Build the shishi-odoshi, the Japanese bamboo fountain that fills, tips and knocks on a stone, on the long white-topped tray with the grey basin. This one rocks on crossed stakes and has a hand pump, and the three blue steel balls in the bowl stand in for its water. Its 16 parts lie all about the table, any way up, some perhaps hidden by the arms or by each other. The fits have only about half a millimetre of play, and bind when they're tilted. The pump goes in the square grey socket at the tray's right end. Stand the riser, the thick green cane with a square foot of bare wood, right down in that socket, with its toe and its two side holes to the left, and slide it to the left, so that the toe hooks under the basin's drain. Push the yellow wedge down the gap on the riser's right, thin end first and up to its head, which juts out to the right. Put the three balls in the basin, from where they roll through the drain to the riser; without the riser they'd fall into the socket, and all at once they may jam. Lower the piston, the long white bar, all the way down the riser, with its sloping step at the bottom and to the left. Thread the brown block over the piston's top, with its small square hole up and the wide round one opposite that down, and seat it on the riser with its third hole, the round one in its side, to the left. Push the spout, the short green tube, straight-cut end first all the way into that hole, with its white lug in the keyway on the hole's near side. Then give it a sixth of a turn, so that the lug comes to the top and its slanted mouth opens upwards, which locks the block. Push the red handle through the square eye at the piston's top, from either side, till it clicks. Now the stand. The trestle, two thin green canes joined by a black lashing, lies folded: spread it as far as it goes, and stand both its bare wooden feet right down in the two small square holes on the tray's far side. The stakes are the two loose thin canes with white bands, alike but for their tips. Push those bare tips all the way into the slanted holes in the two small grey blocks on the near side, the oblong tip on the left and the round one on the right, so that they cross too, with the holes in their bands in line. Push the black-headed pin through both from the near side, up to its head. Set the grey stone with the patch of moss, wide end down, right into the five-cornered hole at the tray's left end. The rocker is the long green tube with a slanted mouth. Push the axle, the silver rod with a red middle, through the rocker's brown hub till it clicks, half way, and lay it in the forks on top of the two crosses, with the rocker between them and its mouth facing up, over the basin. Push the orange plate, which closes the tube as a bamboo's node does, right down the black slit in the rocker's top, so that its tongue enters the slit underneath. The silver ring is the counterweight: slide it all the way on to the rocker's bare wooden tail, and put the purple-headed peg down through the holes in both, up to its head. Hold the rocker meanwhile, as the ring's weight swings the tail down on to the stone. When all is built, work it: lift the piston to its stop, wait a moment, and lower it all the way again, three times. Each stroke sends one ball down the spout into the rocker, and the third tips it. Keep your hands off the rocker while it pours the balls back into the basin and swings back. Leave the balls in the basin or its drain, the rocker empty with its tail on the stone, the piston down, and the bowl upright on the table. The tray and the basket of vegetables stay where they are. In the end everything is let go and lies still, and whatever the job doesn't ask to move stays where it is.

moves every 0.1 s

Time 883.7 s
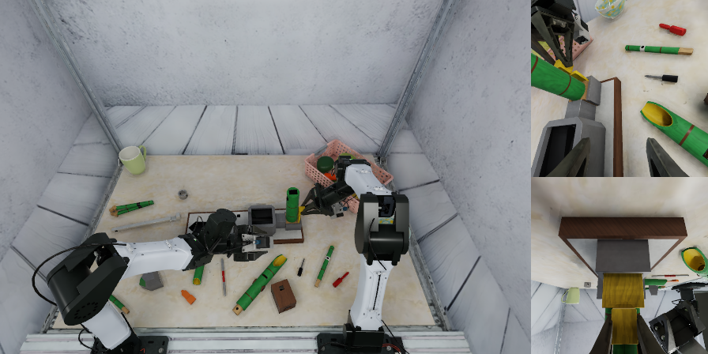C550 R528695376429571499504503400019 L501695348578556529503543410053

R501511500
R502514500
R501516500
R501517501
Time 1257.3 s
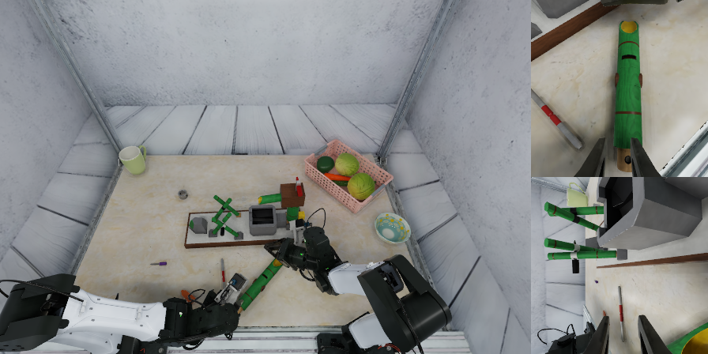C550 R500702345419538544543590503026 L480708311543572554578500437024

L507502492498504499500
L506502493499503499500
L505502494499503499500
L505502494499503499500
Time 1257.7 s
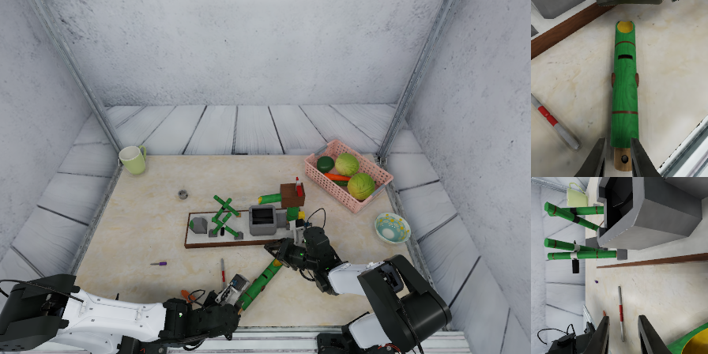C550 R500702345419538544543590503026 L481708310545572553577499436024

L504502495
L503502497
L502501498
hold
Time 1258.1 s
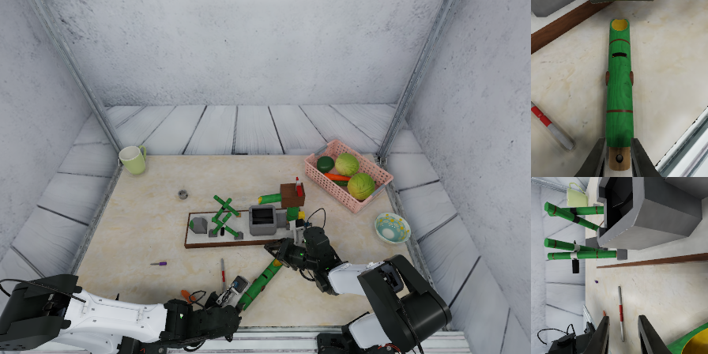C550 R500702345419538544544590503026 L482708309546573551576498435024

hold
hold
hold
L502502503500499500530
L504505506500499500530
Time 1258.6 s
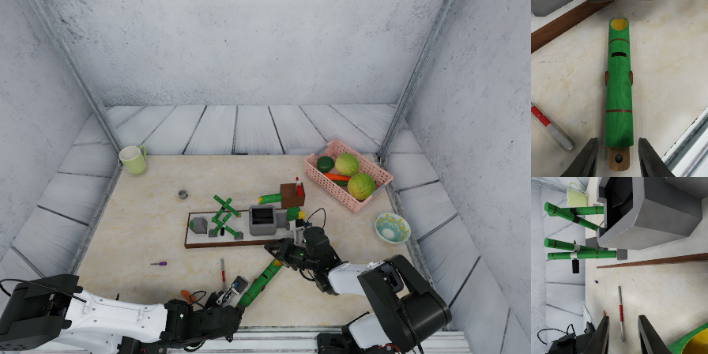C550 R500702345419538544544590503026 L482709309545573551576499435046

L507509509500499500516
L510511512
L511510515
L512508514
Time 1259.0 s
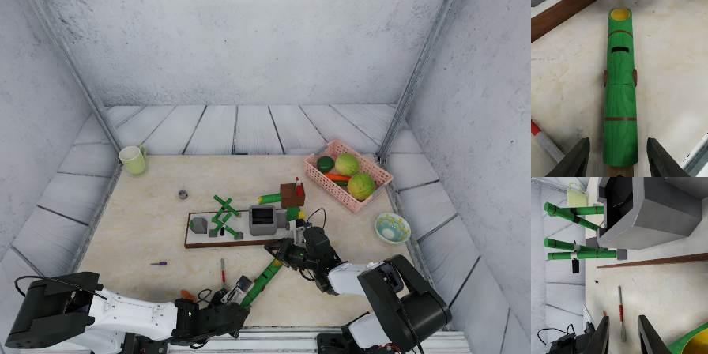C550 R500702345419538544544590503026 L484714312543574551576500435054

L512504511500500497500
L512502510500500497500
L511501509500500497500
L511500509501500497500
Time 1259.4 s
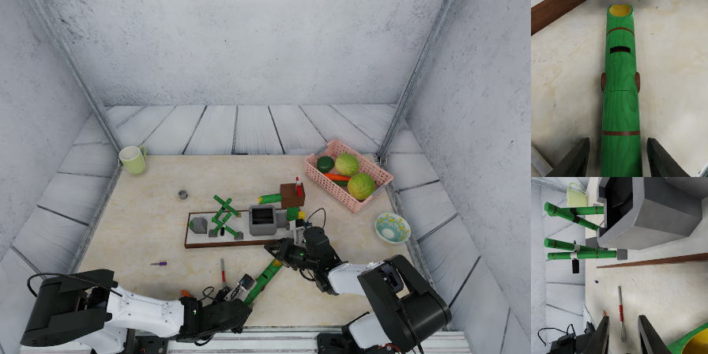C550 R500702345419538544544590503026 L485717314544575551576500435054

L511499509501500496500
L511499510501499496500
L510498509501499497500
L508497507
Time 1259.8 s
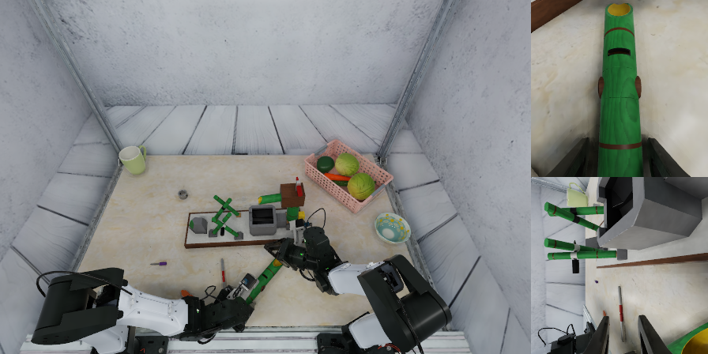C550 R500702345419538544544590503026 L487719315544574551575500434054

L507494506
L506494506
L506494505
L505495504
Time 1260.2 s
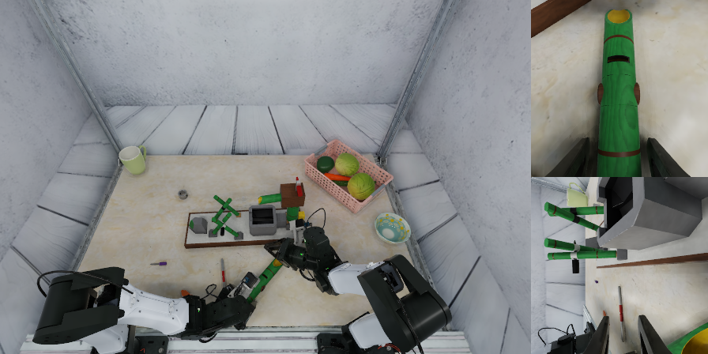C550 R500702345419538544544590503026 L488718316545573551576499435054

L503497502
hold
hold
hold
hold
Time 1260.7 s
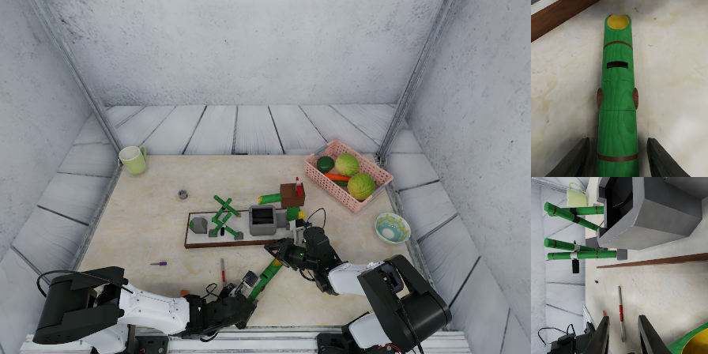C550 R500702345419538544544590503026 L488717316546573551576499435054

L500501500500500500460
L500500500500500500460
L500500500500500500465
L499500500499500500468
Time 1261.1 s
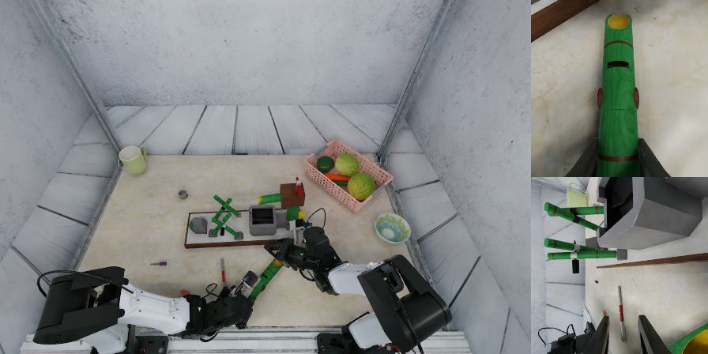C550 R500702345419538544544590503026 L488717316546573551576499435034

L499500500500500500468
L500500500500500500468
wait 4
R508488498 L500492500
R515476497 L500482500
R520464496 L499477500
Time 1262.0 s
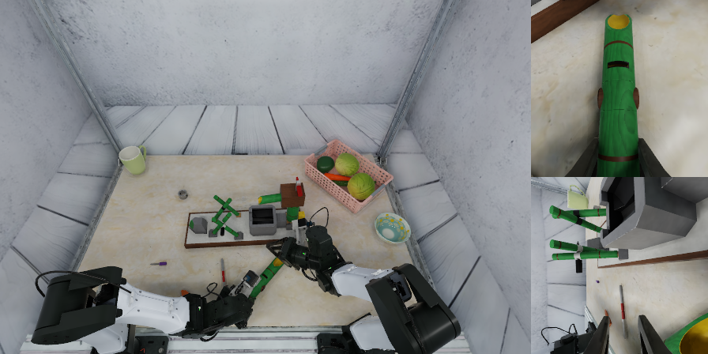C550 R502697345419537546543590502026 L488716316545573551576499435034

R522459496 L499473500
R522467491498497499500 L500475501
R522473486495496497500 L495477504500501501490
R522474484493495497500 L490477507500502502490
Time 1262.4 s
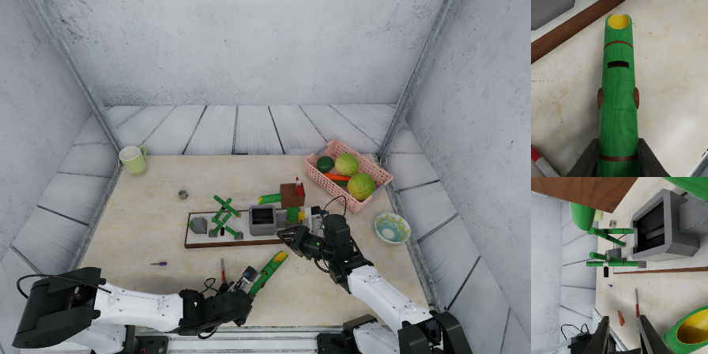C550 R510683346420535549543590505026 L488709317545573551576499435034

R519475484493495497500 L488476509500503502490
R511483482492494496500 L485471512501505502490
R502493479490494494500 L482467514501506503490
R498499479490494493500 L480463515501507503490
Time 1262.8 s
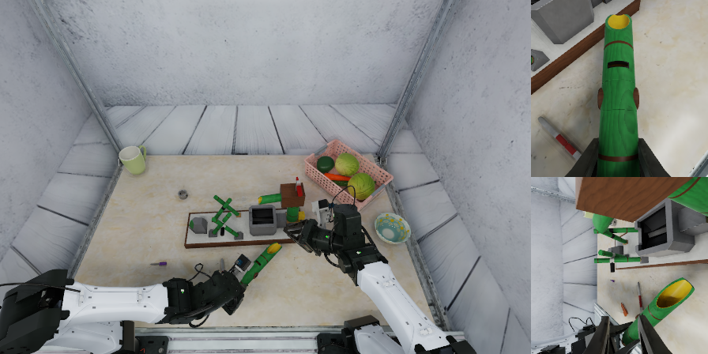C550 R514675345421539547545589502026 L483703321544574550575500434034

R493505480490495491500 L479462515501508503490
R487511481490495489500 L478463513501509504490
R483516482490495487500 L477465513501509505490
R490515489492498489500 L484474507500508504490
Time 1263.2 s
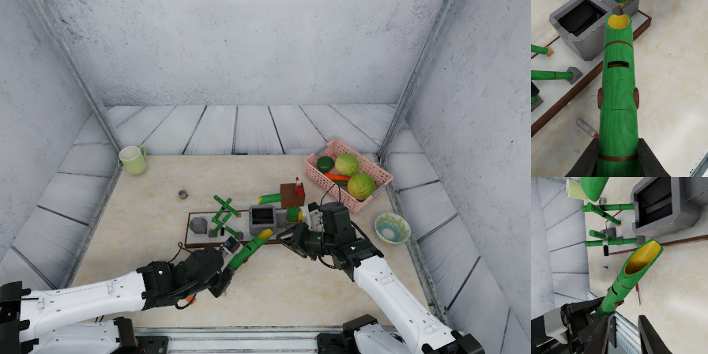C550 R508677339422551535554584497026 L475690329544575550572503431034

R490516491494499488500 L484474506501508503490
R489516491495500487500 L482472507501509502490
R483517489494498486500 L479465512502508502490
R489513493495500489500 L486467509503507500490
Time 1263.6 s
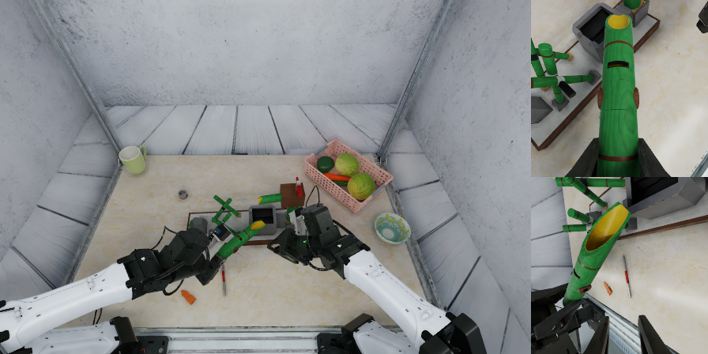C550 R502682335427563528564576496026 L468682334543576549570506429034

R490514495496501487500 L486468508503507500490
R488515493497501486500 L481472508502507500490
R483516491497499484500 L475468512502505500490
R483518491499500483500 L470470513503503499490
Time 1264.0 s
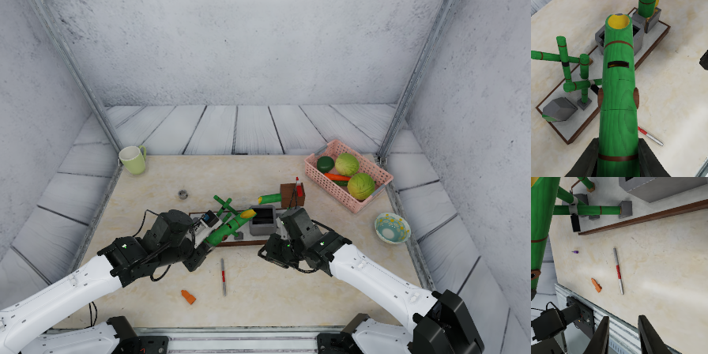C550 R496687331435573523574567498026 L460675339542576549569508428034

R484519492500501482500 L469476509502502498490
R486518492501501482500 L468484507501500499490
R487517494503501482500 L467491505499498498490
R489517495504501483500 L467493505499496497490
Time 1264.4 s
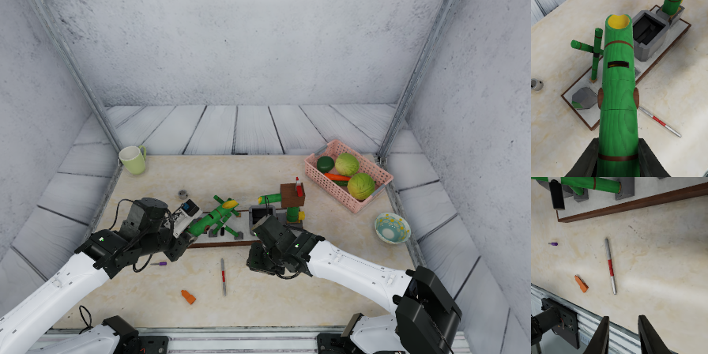C550 R488693327447582521585553503026 L447672344538577551574508433034

R489517495505501483500 L464495506499494497490
R495513497504502487500 L476495502500497497490
R494512498505503487500 L477498502500496497490
R493512497507502486500 L474500503500495496490
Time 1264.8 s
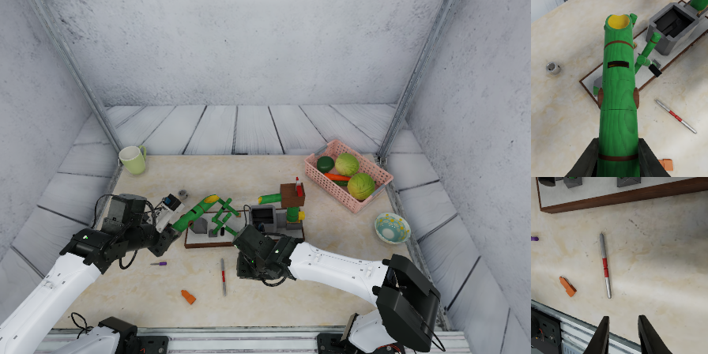C550 R484697325456587524590543507026 L437672346534578553580506440034

R488514495508501485500 L466501506500492495490
R493512496506501487500 L475502503500494496490
R495513498508502487500 L478504502499495496490
R494513498509502487500 L476505503500495495490
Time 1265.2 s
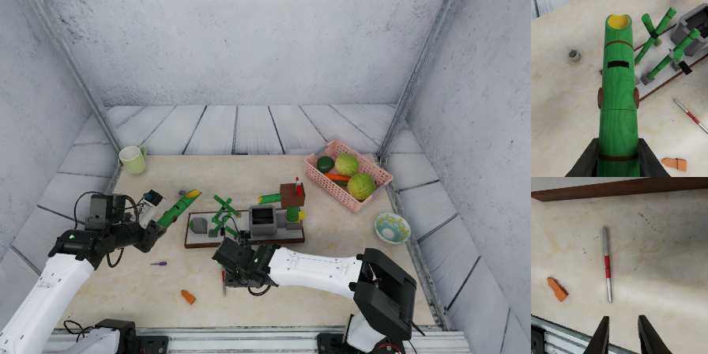C550 R477701322467590529594531513026 L424672350528577557587504452034

R491514496510501486500 L470506506500493495490
R495511498508502488500 L478506504500495496490
R497510500510502489500 L486504505500498496490
R498509500510502489500 L489502505501499496490
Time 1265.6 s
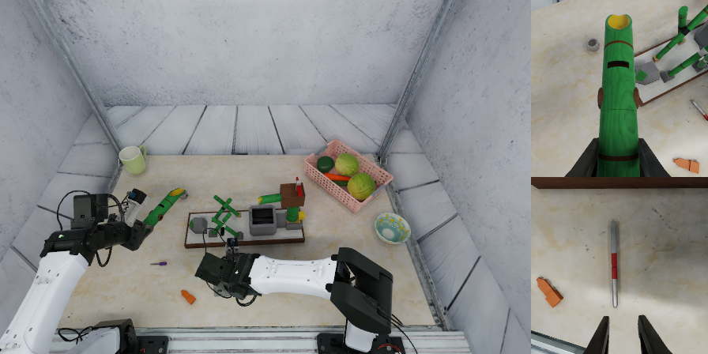C550 R472705319474590535596520518026 L413674351524578558592501461034

R496510499510502489500 L487502506501498496490
R497510499509502490500 L490500506502499496490
R502507502508503491500 L495498505503501497490
R503505503507503492500 L501496504504502497490
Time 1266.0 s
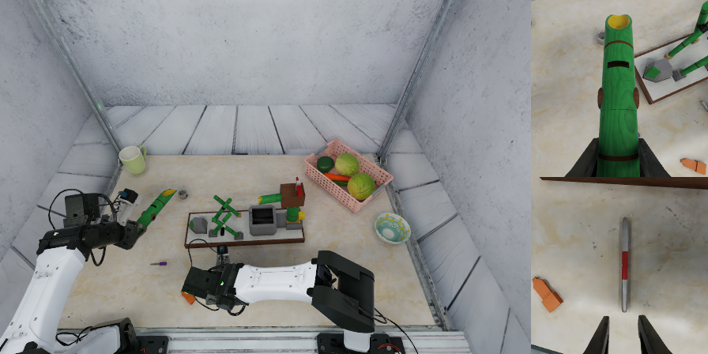C550 R468708318479588542597513521026 L408676352522579557594499466034

R503505503507502493500 L505495504504503497490
R503505502507502493500 L506495504504503498490
R503506501507502492500 L505495503504503498490
R502506501507502493500 L505496503504502498490
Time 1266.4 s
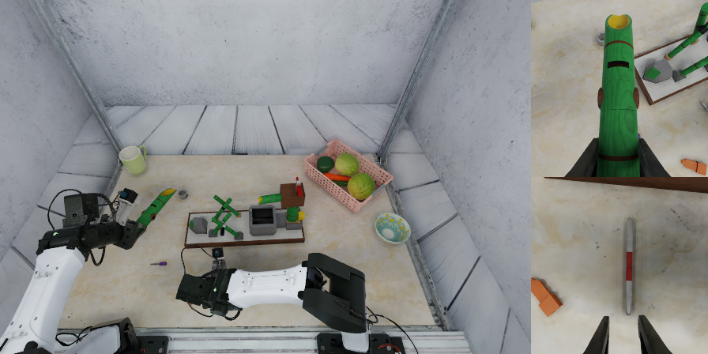C550 R466709317481587545597509522026 L408676352522578558594499465034

R503505501506502493500 L505496503503502498490
R507504502505502494500 L504497502503502498490
R508502504503503495500 L504498501
R509501504503503496500 L503499500
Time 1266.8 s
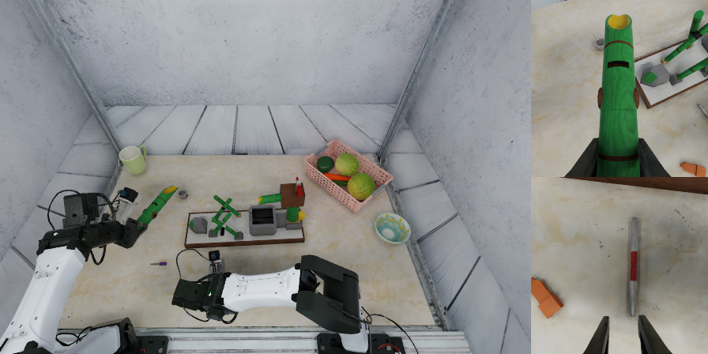C550 R465710317483586548597507523026 L409675353525577559593498463034

R509501504502503496500
R509502504502502496500
R508502503502502496500
R506502502501501497500
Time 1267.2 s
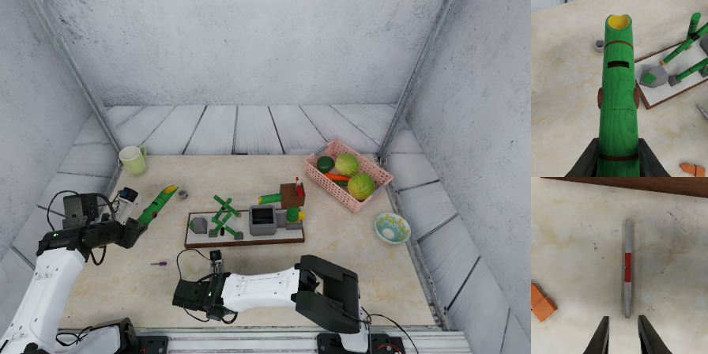C550 R467711317486586550598504522026 L409675353525576560593498463034

R504501501
hold
hold
hold
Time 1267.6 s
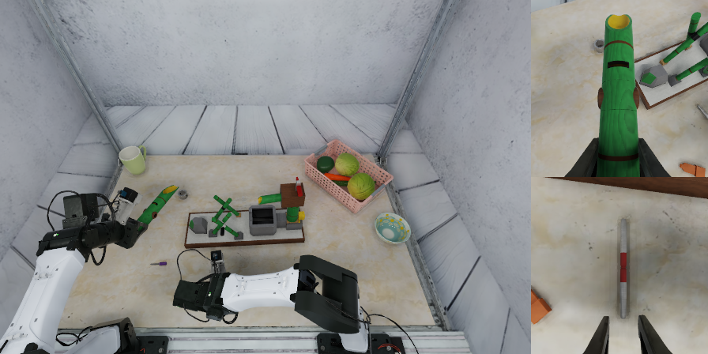C550 R467711317487586550598502521026 L409675353525576560593498463034

hold
R499506505
R499513509
R499513509
R500516510
R501517507
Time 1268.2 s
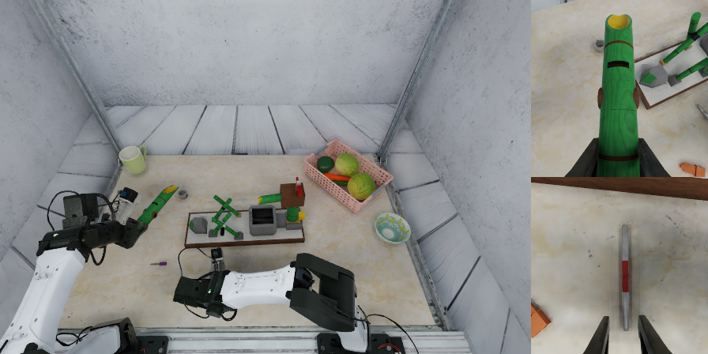C550 R466713320487585551598504520026 L409675353525576560593498463034

R501518506
R502518505499498498500
R502517505
R503513503
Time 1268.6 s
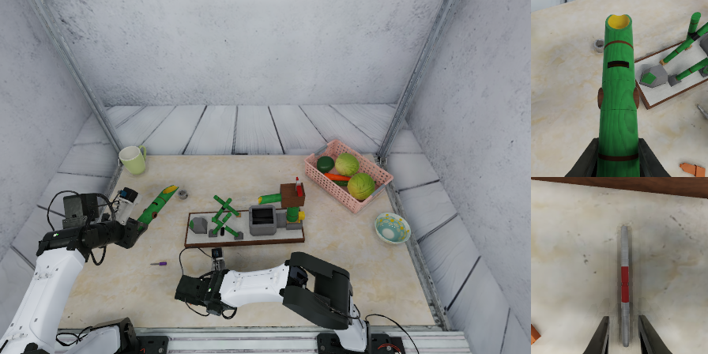C550 R466716322488585551598503519026 L409675353525576560593498463034

R503513502
R503514502
R503515502
R504514502
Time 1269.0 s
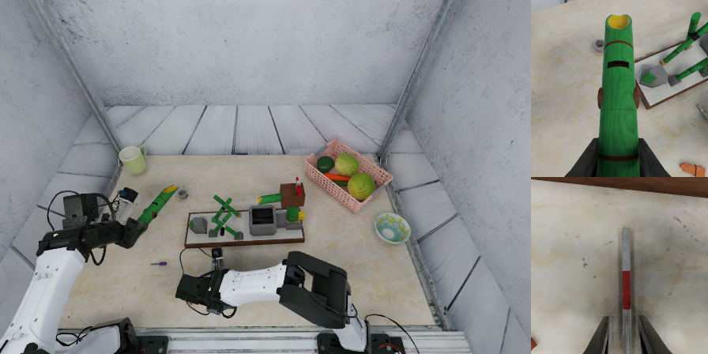C550 R466718323487585551598503519026 L409675353525576560593498463034

R504511500
R504509499
R505508499
R505508498
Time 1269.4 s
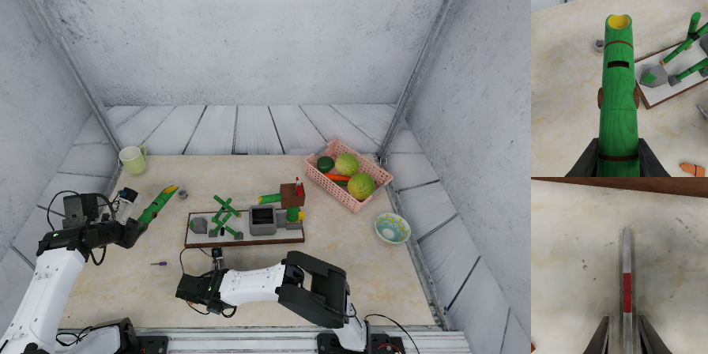C550 R466718323487585551598503520026 L409675353525576560593498463034

R505509498
R504507499
R501504499
R500503499
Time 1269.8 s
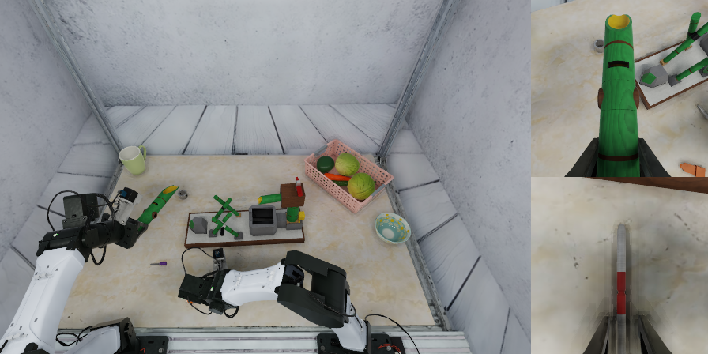C550 R467720323488586550598501521026 L409675353525576560593498463034

R499502498
R500501498
hold
hold
hold
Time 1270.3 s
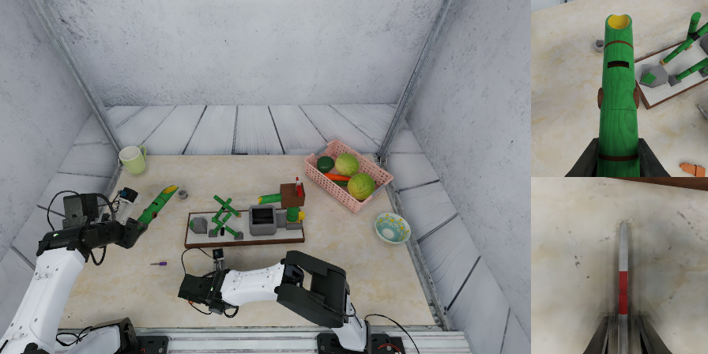C550 R467720323488586550598502521026 L409675353525576560593498463034

R500500499500501500475
R500500499500501500475
R500500500500501500490
R500500500500500500495
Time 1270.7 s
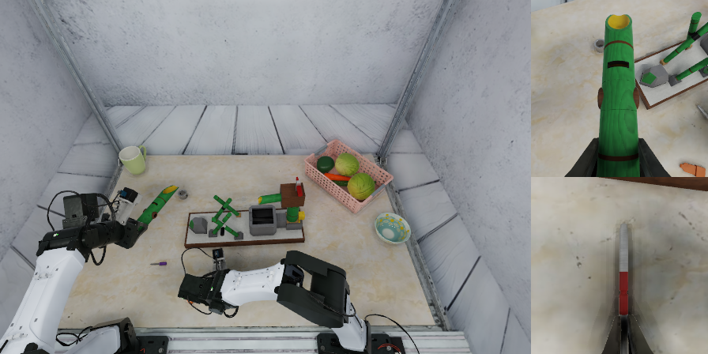C550 R466720323487586550598502521007 L409675353525576560593498463034

R500500500500500500495
R500500500500500500495
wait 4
R502491499 L508498501499504499490
R503483499 L516496502499509499490
R512474494497499502495 L528493503499516498490
R521466489495498504495 L537487506499521497490
R527461486492498510495 L544482508500525495490
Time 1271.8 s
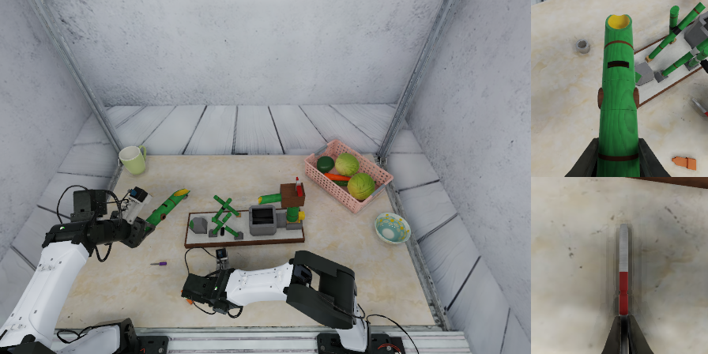C550 R471716321486587547598503522007 L417675353533578553587496451034

R528460487489499514495 L547480507501526494490
R519460494487500518495 L549482505500527494490
R508459499486501520495 L550482504500527493490
R498456504486501522495 L550482504499527493490
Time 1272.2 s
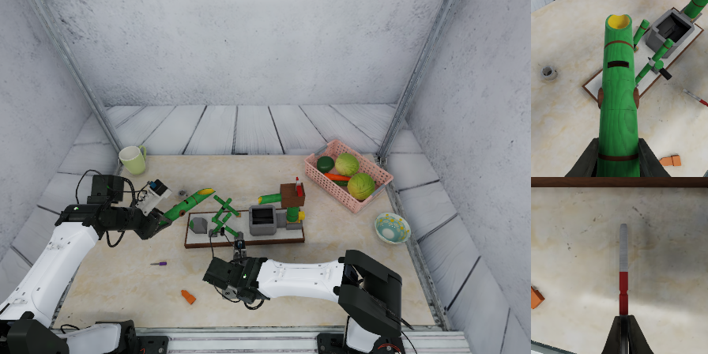C550 R478705320474590536596521516007 L431671356548577541572492431034

R493453505487500524495 L550482503499527492490
R493464502491498518495 L536486501500520494490
R490460502492498520495 L537486500500520493490
R489455504492497522495 L539485499499521493490
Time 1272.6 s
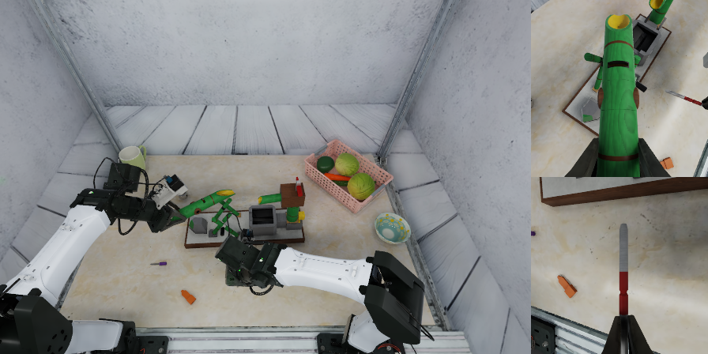C550 R478697322460588527592538510007 L442668357558576530556489418034

R488445508492497527495 L542484501499522492490
R486436512494497530495 L540485501499520492490
R484445507497496525495 L527489497498514493490
R481443507499494526495 L517491496499509495490
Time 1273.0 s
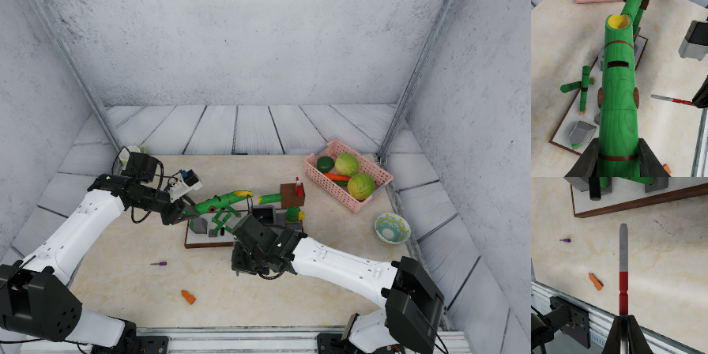C550 R479688325447582521584554503007 L451666359565573519542486410034

R481440508500493527495 L509493496499506496490
R484443509501494525495 L507493497499504496490
R484439509504494526495 L507493498499504496490
R484441507505493524495 L507493499499503496490
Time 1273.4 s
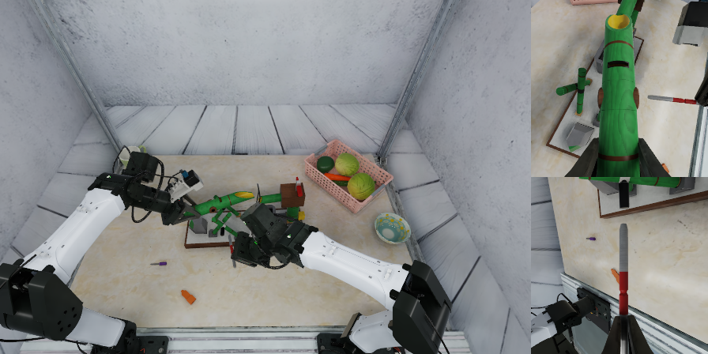C550 R477679328432572515573568500007 L452665358567573517539485409034

R486444507505493523495 L506495499500503497490
R487446507506494521495 L504498498499502498490
R488452505507494518495 L503499498
R489454504508494517495
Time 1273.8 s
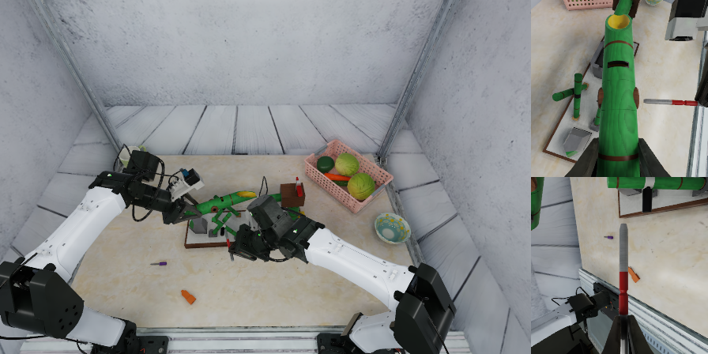C550 R475673329425565512565576500007 L454664358569571515537484409034

R490454505508495516495
R491455505508495516495
R491454505509496515495
R491454505509496515495
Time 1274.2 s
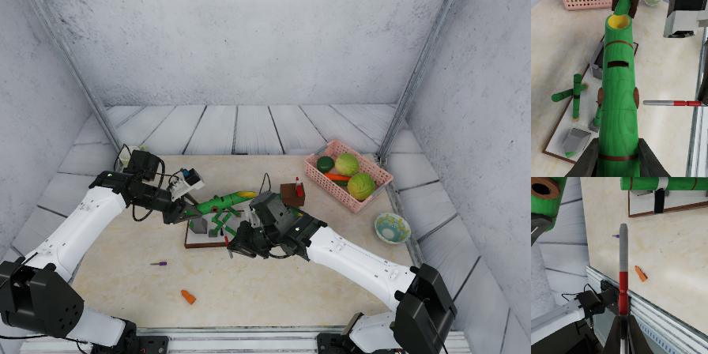C550 R475671330421561511561579501007 L454664358569571515537484408034

R492454505509496515495
R493456505509496515495
R493460504509497513495
R493462502509497512495
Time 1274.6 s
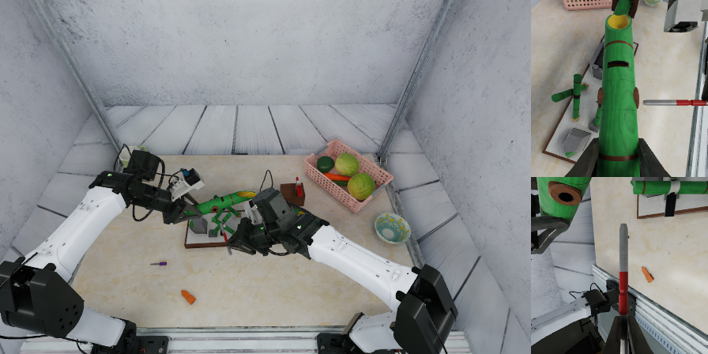C550 R474668331419557510557582502007 L454664358569571515537484408034

R494464502508497510495
R495465502508497510495
R495466502508497510495
R496470502508498509495
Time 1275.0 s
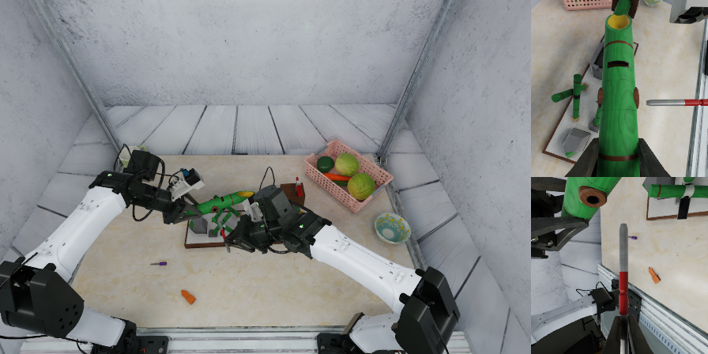C550 R473663331415552511553585505007 L454664358569571515537484408034

R497480501506498506495
R498491501503499503495
hold
R500503501
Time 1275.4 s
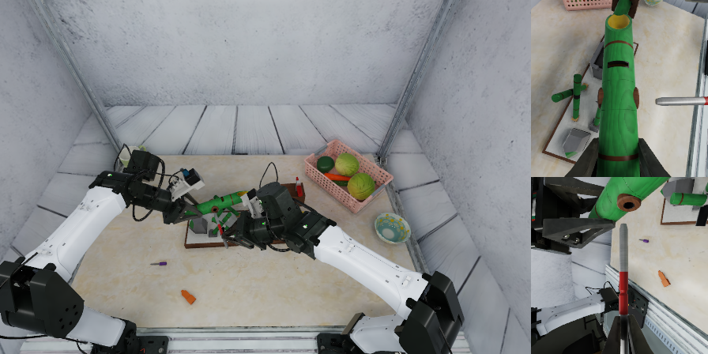C550 R472658331413548512549587509007 L454664358569571515537484408034

R500504501
R500504501
R500504500
R500504500
R500504500
R500503500
R500504500
R500503500
R500504503
R500504506498501498495
R499504509498501498495
R499501507
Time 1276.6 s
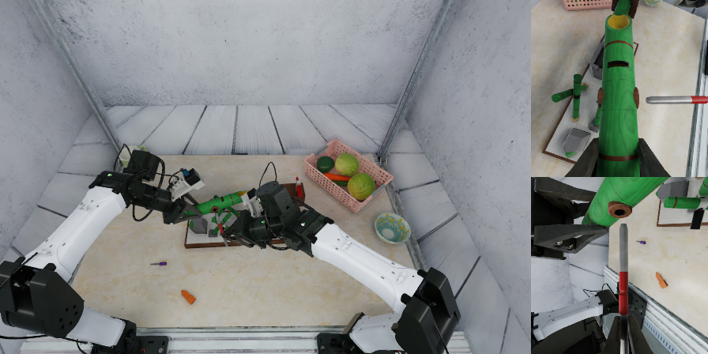C550 R472660333414549512550586508007 L454664358569571515537484408034

R500498503
R501497500
R501497499
R501497499
R501497499
R500497499
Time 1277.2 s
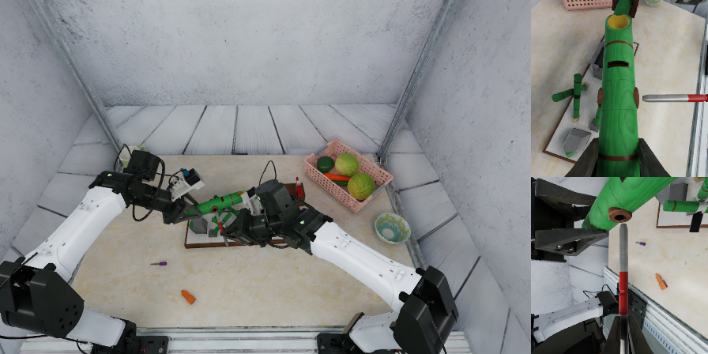C550 R472660334414549512550586508007 L454664358569571515537484408034

R500499499
R500500499
hold
hold
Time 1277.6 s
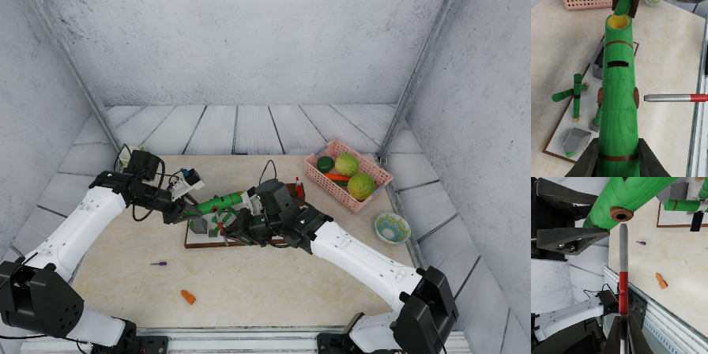C550 R472659334414549512550586508007 L454664358569571515537484408034

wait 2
R499500501
R499499501
R499499501
hold
R499500502
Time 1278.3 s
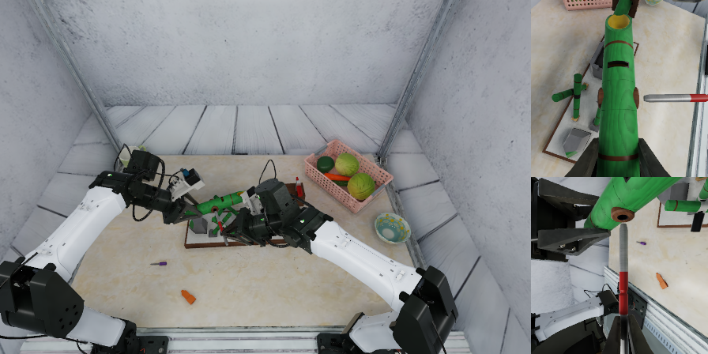C550 R472659334414549512550586508007 L454664358569571515537484408034

R498501503
R498501504
R498500505
R498499505
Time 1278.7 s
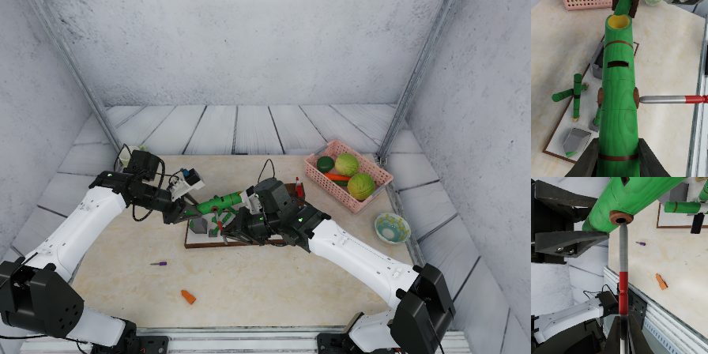C550 R471660335414550512551586507007 L454664358569571515537484408034

R498499505
R499500504
R500500503
R500500503
